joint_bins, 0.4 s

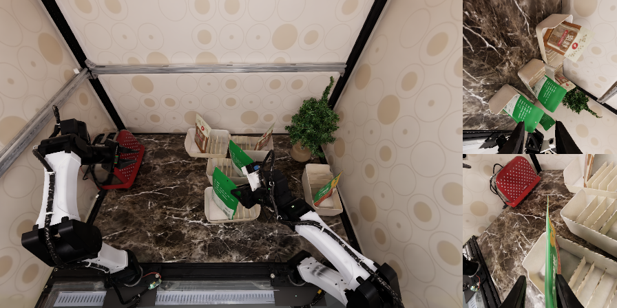R joints 31 57 41 -15 -25 14, 248 -80 216, 47 76 -45, 63 -64 -43, 31. L joints 16 87 99 -77 44 -52, 338 299 310, 49 -56 -67, 68 -24 70, 32. Camera -123 -58 889, 63 0 -78, 0 -100 0

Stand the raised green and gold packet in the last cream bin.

101 98 153 64 107 110 86 128 128 128 128 128 128 87
